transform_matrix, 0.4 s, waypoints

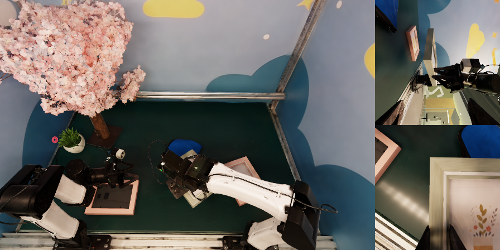R 181 -47 158, 33 21 -92, 59 -80 3, 24. L 220 133 156, 12 -99 0, 2 0 100, 84. Camera -130 -75 868, 64 0 -77, 1 -100 0
right matrix: 0.733 0.594 0.333 0.181 0.557 -0.804 0.207 -0.047 0.390 0.034 -0.920 0.158; gripper: 0.024
left matrix: 0.993 0.020 0.119 0.220 0.119 0.000 -0.993 0.133 -0.020 1.000 -0.003 0.156; gripper: 0.084

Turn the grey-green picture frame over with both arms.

right matrix: 0.433 0.876 0.214 0.171 0.781 -0.483 0.397 -0.026 0.451 -0.004 -0.893 0.188; gripper: 0.000
left matrix: 0.992 0.020 0.122 0.220 0.122 0.000 -0.993 0.133 -0.020 1.000 -0.003 0.156
